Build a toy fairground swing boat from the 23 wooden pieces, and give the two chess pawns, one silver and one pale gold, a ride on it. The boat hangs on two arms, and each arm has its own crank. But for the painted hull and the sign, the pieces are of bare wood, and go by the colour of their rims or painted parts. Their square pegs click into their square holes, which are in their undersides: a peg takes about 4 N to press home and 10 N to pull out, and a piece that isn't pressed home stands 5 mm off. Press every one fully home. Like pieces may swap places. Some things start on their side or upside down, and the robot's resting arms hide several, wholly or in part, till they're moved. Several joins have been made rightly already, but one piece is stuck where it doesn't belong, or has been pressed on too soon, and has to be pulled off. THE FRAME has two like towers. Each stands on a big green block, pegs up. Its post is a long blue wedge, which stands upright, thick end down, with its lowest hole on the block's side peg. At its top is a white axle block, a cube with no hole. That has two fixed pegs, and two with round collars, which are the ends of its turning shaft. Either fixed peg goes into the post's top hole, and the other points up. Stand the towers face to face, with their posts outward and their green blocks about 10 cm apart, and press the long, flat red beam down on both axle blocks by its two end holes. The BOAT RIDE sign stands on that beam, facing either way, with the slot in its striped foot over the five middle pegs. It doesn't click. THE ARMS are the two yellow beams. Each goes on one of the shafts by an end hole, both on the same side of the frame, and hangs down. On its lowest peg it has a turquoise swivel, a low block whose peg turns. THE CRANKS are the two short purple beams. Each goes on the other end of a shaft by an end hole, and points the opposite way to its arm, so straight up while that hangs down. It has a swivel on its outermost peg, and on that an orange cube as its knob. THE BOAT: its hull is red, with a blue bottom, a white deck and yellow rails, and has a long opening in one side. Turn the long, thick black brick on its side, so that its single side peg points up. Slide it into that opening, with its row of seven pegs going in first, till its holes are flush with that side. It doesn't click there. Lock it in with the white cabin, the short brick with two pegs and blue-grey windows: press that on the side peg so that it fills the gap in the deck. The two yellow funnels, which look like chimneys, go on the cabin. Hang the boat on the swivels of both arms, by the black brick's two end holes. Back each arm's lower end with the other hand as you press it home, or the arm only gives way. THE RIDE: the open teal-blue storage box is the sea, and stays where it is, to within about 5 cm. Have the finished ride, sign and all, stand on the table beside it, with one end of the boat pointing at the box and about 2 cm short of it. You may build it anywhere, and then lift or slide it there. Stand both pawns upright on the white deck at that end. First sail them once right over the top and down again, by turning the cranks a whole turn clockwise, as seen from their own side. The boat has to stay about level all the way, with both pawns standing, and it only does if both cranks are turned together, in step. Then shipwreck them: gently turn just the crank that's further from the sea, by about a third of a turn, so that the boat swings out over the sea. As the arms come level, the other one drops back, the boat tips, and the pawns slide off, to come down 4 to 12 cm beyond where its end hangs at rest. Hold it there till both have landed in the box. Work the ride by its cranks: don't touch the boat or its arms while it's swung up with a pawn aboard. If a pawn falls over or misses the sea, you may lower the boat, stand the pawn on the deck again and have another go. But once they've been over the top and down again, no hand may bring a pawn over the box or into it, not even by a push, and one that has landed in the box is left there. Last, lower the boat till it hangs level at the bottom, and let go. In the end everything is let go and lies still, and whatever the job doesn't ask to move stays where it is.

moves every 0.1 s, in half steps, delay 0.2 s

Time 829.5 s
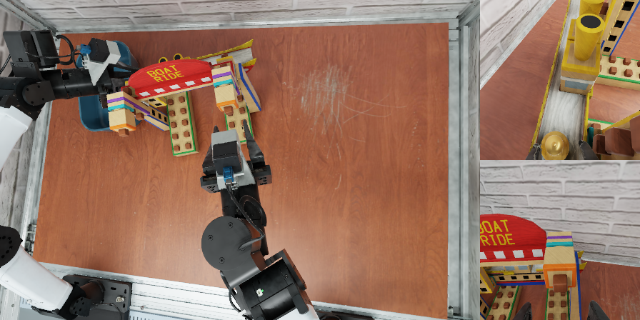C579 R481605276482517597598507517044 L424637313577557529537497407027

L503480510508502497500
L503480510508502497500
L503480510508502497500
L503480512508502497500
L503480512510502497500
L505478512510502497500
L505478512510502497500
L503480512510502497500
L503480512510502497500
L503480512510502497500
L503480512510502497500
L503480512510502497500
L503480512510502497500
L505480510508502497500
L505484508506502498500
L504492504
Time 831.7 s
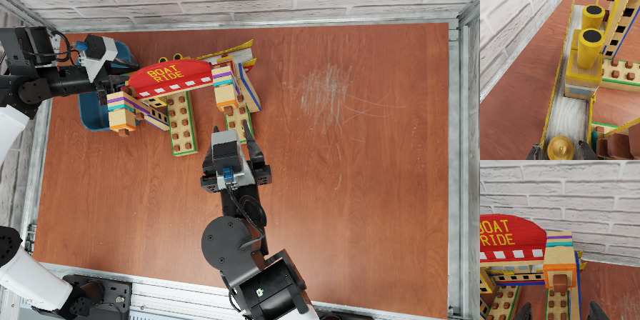C579 R481605276482517597598507517044 L424635314577556530536500407027

L467448478
L447436459
L436430442496502500500
L443438420494506502500
L458458405490510503500
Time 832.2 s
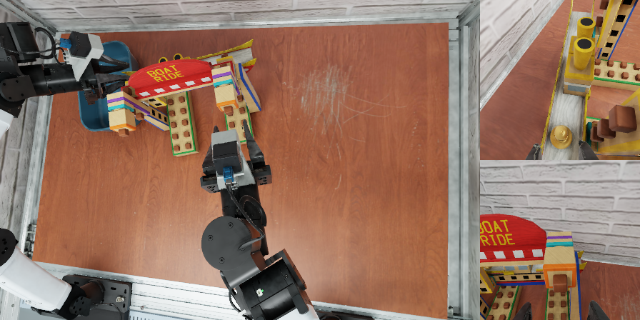C579 R481605276482517597598507517044 L419628312577555531536502407027

L474484407488512503500
L488504401484512503500
L493510398484514505500
L495510394484512505500
L503506394486512505500
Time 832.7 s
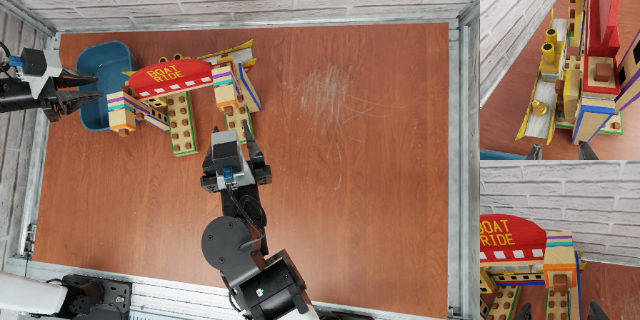C579 R481605276482517597598507517044 L412617299577557528531504405027

L511512393488512505500
L515518397488512507500
L524530400488512507500
L534538404487514509500
L536542407489512511500
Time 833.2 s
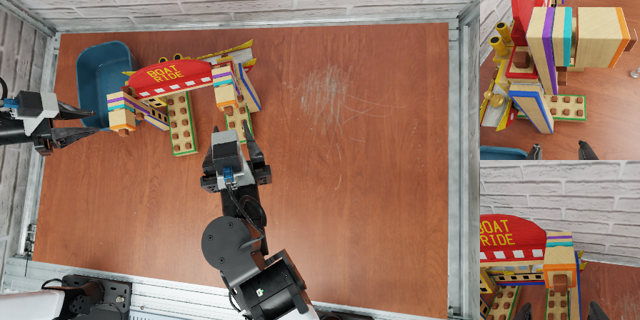C579 R481605276482517597598507517044 L413616283578559522525503403027

L539546415491510511500
L541552421493508510500
L541552427493508510500
L544556437493506510500
L546560441493504510500
